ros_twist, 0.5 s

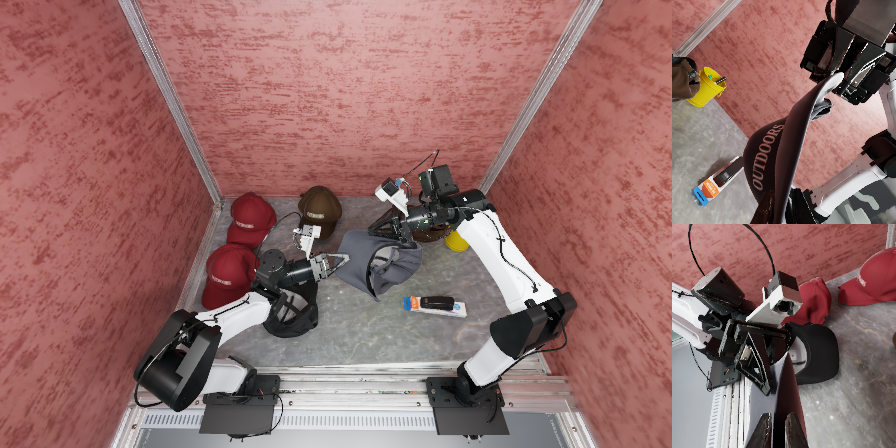R 301 -38 356, -2 90 -43, 92 -14 -35, 6. L 267 32 278, 27 -96 9, -62 -10 78, 9. Camera -117 60 890, 63 -1 -77, 1 -100 1

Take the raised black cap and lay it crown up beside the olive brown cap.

right_twist: {linear: {x: -0.004, y: 0.002, z: 0.002}, angular: {x: 0.03, y: 0.00, z: 0.02}}
right_gripper: {position: 0.034}
left_twist: {linear: {x: -0.001, y: 0.000, z: 0.001}, angular: {x: 0.00, y: 0.00, z: 0.00}}
left_gripper: {position: 0.000}
